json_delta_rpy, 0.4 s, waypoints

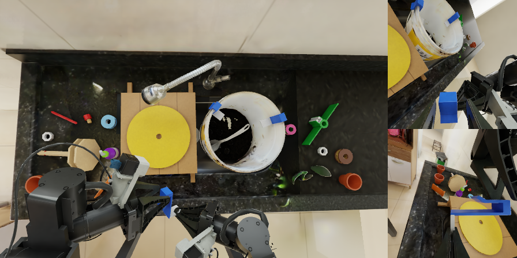R 289 -2 212, 26 90 -35, 91 -12 39, 5. L 348 39 269, 14 -82 -56, -41 -56 72, 43. Camera 459 -10 692, 8 -7 -99, -1 -100 6

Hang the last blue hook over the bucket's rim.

{"right": {"position": {"x": 0.2, "y": -0.2, "z": 0.7}, "rotation": {"roll": 0.0, "pitch": -0.1, "yaw": 0.0}, "grip": 0.00}, "left": {"position": {"x": 3.1, "y": -9.3, "z": -11.5}, "rotation": {"roll": 1.0, "pitch": 0.9, "yaw": 1.0}}}
